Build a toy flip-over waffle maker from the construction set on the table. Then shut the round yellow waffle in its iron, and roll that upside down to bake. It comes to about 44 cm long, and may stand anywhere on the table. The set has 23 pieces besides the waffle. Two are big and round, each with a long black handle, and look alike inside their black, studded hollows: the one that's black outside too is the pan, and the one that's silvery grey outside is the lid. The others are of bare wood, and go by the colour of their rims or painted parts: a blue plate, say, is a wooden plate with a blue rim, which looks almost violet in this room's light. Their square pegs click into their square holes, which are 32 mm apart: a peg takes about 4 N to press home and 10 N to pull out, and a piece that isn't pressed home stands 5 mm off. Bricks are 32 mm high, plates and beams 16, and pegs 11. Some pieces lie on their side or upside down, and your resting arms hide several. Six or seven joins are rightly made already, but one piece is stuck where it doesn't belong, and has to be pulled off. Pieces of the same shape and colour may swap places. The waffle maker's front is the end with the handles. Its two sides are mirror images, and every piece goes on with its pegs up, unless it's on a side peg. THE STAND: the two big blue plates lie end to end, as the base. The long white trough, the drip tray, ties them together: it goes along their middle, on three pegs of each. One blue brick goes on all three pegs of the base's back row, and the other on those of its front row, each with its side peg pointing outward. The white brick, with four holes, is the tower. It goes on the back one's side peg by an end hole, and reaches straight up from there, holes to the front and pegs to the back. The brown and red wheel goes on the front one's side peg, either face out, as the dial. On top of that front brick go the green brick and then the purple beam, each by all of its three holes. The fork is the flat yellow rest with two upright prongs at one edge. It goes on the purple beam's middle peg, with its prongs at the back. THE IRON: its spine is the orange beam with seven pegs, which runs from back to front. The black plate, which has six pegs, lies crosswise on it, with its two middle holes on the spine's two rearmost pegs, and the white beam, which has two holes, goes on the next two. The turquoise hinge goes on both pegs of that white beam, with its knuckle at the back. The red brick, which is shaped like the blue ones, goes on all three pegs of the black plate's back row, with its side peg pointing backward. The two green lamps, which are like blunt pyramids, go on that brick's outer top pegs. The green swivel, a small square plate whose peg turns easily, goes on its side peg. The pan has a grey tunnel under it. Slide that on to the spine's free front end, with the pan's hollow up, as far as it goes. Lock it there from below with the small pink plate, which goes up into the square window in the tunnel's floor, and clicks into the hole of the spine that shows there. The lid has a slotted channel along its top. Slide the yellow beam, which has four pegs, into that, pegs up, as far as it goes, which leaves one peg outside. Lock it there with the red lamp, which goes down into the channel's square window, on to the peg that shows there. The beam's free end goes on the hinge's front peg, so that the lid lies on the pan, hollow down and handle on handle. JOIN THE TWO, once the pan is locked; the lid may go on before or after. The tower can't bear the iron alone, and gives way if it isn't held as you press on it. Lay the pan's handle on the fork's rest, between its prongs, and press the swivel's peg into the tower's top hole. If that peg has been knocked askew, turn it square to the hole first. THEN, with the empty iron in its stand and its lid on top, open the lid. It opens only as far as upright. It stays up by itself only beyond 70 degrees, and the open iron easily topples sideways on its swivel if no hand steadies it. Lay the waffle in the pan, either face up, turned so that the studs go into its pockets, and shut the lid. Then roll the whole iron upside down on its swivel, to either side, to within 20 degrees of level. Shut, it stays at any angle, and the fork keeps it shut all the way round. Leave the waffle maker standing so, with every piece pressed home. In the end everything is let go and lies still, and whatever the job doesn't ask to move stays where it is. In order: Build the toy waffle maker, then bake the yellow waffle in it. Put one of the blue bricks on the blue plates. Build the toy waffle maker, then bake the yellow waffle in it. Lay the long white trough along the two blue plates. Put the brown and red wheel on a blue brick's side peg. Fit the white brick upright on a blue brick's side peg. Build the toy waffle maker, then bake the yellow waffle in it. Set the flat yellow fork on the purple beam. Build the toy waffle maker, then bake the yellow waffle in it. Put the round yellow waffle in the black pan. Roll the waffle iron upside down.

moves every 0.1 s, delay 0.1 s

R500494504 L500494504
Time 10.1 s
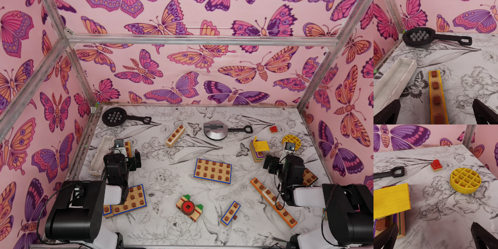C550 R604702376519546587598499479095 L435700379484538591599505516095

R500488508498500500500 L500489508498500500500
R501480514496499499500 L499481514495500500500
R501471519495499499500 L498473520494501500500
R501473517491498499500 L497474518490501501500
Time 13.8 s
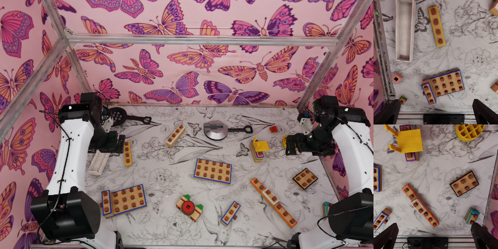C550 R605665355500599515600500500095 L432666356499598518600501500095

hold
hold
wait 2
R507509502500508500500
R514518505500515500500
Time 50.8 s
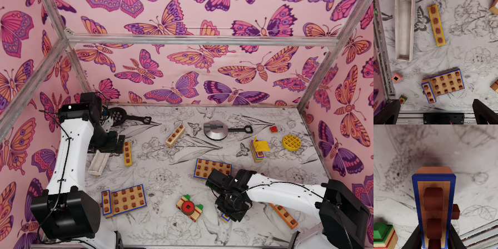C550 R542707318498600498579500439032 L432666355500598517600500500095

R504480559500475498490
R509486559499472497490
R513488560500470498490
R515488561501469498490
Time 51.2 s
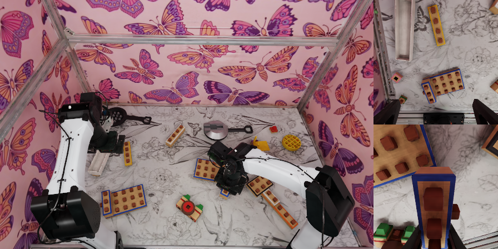C550 R542701338498600497588501453032 L432666355500598517600500500095

R515495550501473498490
R514502540501476498490
R509509522501483498490
R504512511501488499490
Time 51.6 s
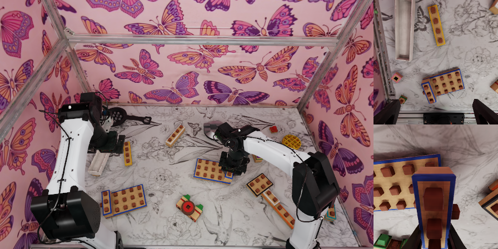C550 R548702354499600496596500473032 L432666355500598517600500500095

R499506507502493500490
R499503506502496500490
R499501505502498500490
R499500504
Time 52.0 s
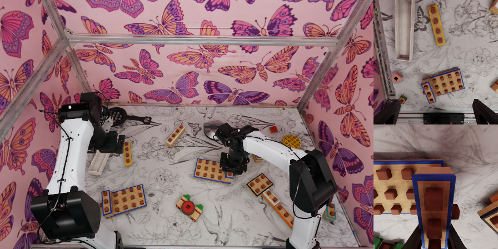C550 R548704355499600496598500480032 L432666355500598517600500500095

R499500504
R499499503
R499499504
R500499504
R500499504
R499499504
R499499503
R499499503
R500499504
R500499504
R499499504
R499499503
R499499503
R500499504
R500499504
R500499504
R499499503
R499499503
R499499503
R500499503
R500499504
R500501503
R498505502
R498507501
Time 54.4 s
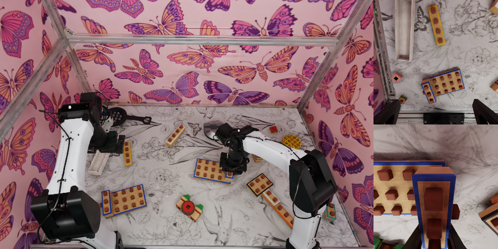C550 R548704356499600497598501481032 L432666355500598517600500500095

R499507501
R499504501
R498502501
hold
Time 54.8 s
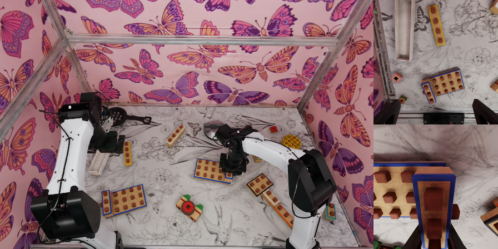C550 R548706356498600497598501481032 L432666355500598517600500500095

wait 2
R499501500
R499502500
R499503500
R499503500
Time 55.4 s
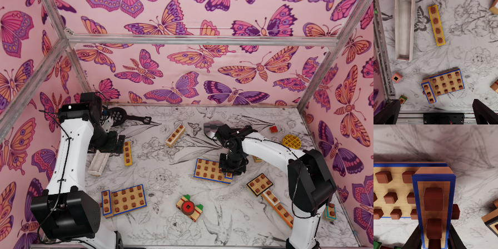C550 R548706356498600497598501481032 L432666355500598517600500500095

R499504501
R500504501
R500504501
R500504500
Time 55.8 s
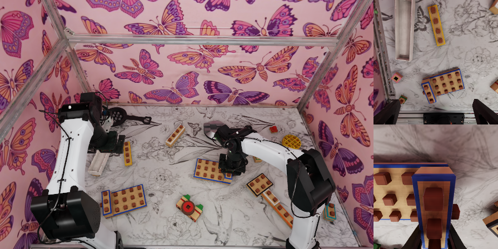C550 R548707356499600497598501481032 L432666355500598517600500500095

R500504500
R500504500
R500503500
hold
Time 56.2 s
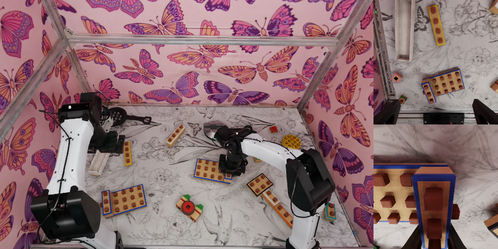C550 R548708356499600498598501481032 L432666355500598517600500500095

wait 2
R503513492495500497490
R508526484490500495490
R510530480488500494490
R512533476486500494490
R514536472484500493490
R516537468483500492490
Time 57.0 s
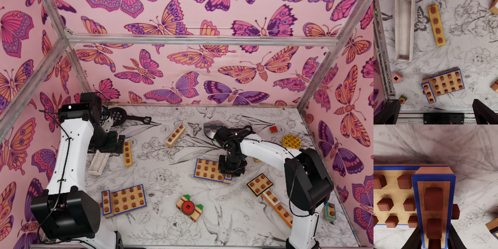C550 R548710356499600497598500481032 L432666355500598517600500500095

R518540464481500491490
R519543462479501490490
R519542462479500490490
R518541462480500491490
R518538463480500491490
R518538463480500491490
R511523478488500495490
R503508492496500498490
R500500500500500500490
R497493506503500501490
R497493505503500501490
R497494505503500501490
R498497503502500501490
R499500501500500500490
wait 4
R499491501
R499482501
R505474500500495500490
R510467500501489501490
R514480499502485502490
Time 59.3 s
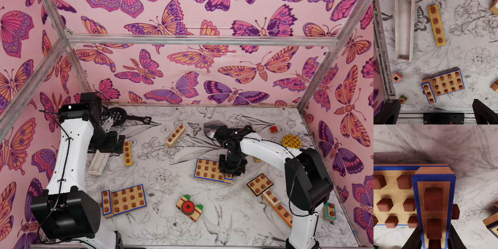C550 R548708355500600495598499483032 L432666355500598517600500500095

R516492499503483503490
R513500501503488504490
R506505502504492504490
R500501505504495504490
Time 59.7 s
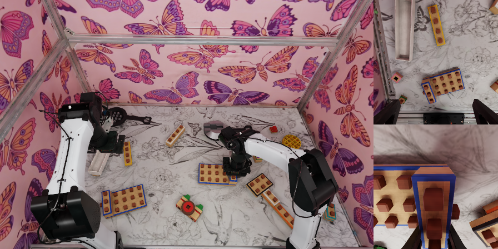C550 R552709354501600494600499495032 L432666355500598517600500500095

R500500503503497502490
R499500502502498502490
R500502501
R500503500
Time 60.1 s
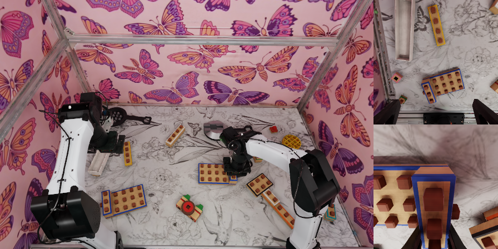C550 R553710355500600496600500498032 L432666355500598517600500500095

R501504500
R501506499
R501508499
R501507499
R501507499
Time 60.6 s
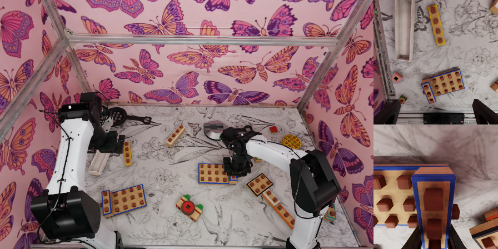C550 R553710355499600497600500498032 L432666355500598517600500500095

R501507499
R501507499
R501507499
R501507499
R501507499
R501507499
R501504500500500501518
R500501500500500500518
R500494500500500500514
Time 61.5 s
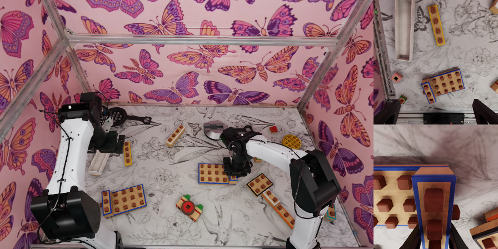C550 R552710355499600497600501498041 L432666355500598517600500500095

R501485500
R501475500
R500467501
R494462498501496501500
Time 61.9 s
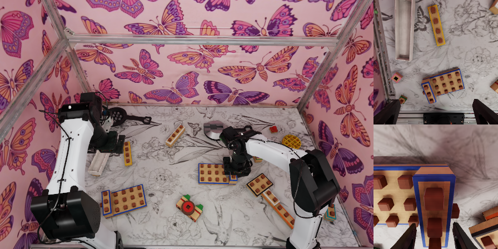C550 R552708355500600496600500498048 L432666355500598517600500500095

R489459494501493501500
R468464483501483501529
R451470474501473501529
R441476464501467500515
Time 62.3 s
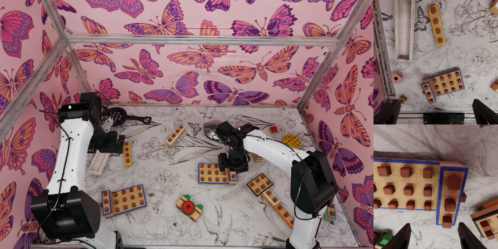C550 R545700354500600497600501508069 L432666355500598517600500500095

R440483460500465500500
R447490457499466498500
R450492456499466498500
R453492452499467499500
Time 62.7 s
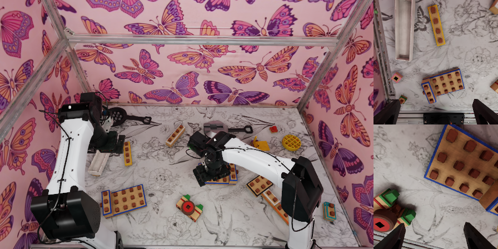C550 R524696341500600498590501544077 L432666355500598517600500500095

R455491450500467499500
R464493454500471499500
R471495459500475499500
R486504477499484499500
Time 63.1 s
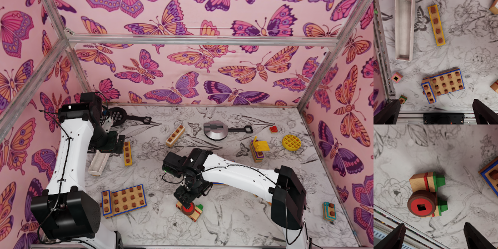C550 R508695325501600499569500572077 L432666355500598517600500500095

R496510492499492500500
R501508501
R502506503
R500501503
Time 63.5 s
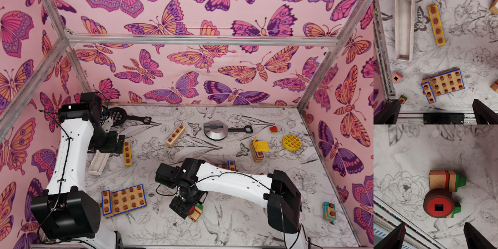C550 R505698320502600498561500579077 L432666355500598517600500500095

R501500503
R502499502
R502500502
R502499502
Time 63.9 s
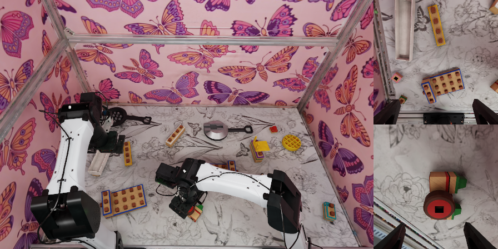C550 R505698320502600499561500579077 L432666355500598517600500500095

R502499502
R502499502
R502499502
R502499502
R502499502
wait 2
R501499498
